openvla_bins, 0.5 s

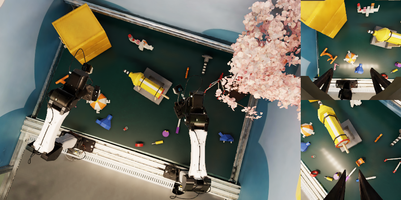R 139 14 1202, -29 -28 92, 89 -44 15, 28. L -282 -62 1124, 12 -25 96, 95 30 -4, 91. Camera 1404, 0 -13 -99

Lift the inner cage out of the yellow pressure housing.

115 118 148 148 114 87 79 128 128 128 128 128 128 255
